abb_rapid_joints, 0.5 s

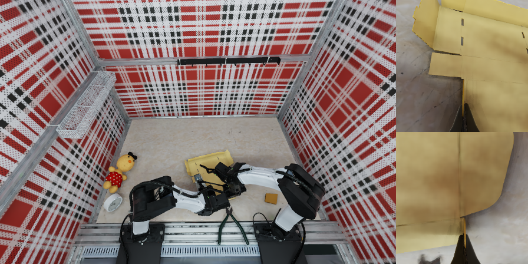R joints 48 95 51 -50 5 32, 170 -136 26, 1 -12 -99, 28 -95 12, 1. L joints -76 108 52 -22 -48 -91, 203 20 29, 75 5 -65, 26 -94 22, 2. Camera -123 35 884, 64 1 -77, 0 -100 -2
T_ROB_R: MoveAbsJ [48.1,95.1,50.6,-50.1,5.0,31.6], vmax, fine, tool0;
T_ROB_R: g_MoveTo 1.3;
T_ROB_L: MoveAbsJ [-75.7,108.1,52.1,-21.6,-48.2,-90.8], vmax, fine, tool0;
T_ROB_L: g_MoveTo 1.7;

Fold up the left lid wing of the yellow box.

T_ROB_R: MoveAbsJ [48.2,95.2,51.6,-50.3,6.1,32.8], vmax, fine, tool0;
T_ROB_R: g_MoveTo 0.0;
T_ROB_L: MoveAbsJ [-75.7,108.1,52.1,-21.6,-48.3,-90.8], vmax, fine, tool0;
T_ROB_L: g_MoveTo 0.0;
